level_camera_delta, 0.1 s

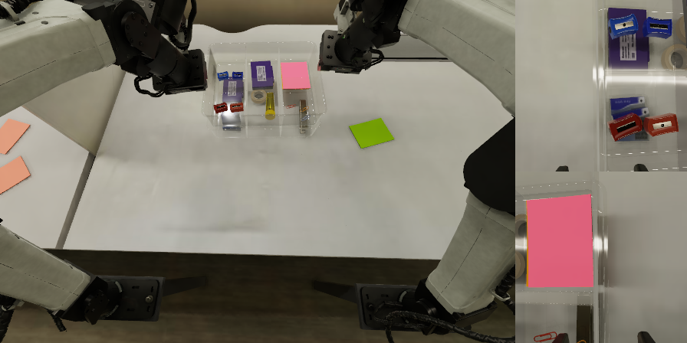R 164 390 443, -12 88 46, 99 14 1, 40. L -144 382 385, 12 87 48, 99 -13 0, 37. Camera 544, -1 91 40, 100 1 0

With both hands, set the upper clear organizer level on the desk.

R496498509503501500499 L504503506501499500499
